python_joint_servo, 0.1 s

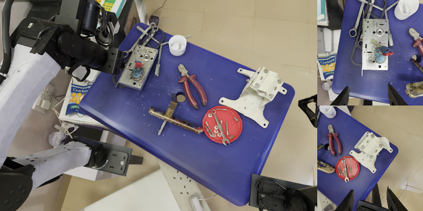R joints 24 60 76 -75 2 8, 213 -220 259, 47 19 -86, 29 -96 -5, 46. L joints -7 73 69 -65 0 0, 277 275 186, 37 -5 -93, -12 -99 0, 56. Camera 33 35 664, 27 16 -95, 20 -97 -10
right.servo_j([0.413, 1.055, 1.318, -1.313, 0.026, 0.135])
right.gripper.move(0.046)
left.servo_j([-0.129, 1.274, 1.202, -1.129, 0.006, -0.003])
left.gripper.move(0.056)

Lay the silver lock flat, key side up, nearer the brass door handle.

right.servo_j([0.647, 1.018, 1.236, -1.258, 0.150, 0.344])
left.servo_j([-0.212, 1.297, 1.091, -1.014, -0.024, -0.071])
left.gripper.move(0.055)
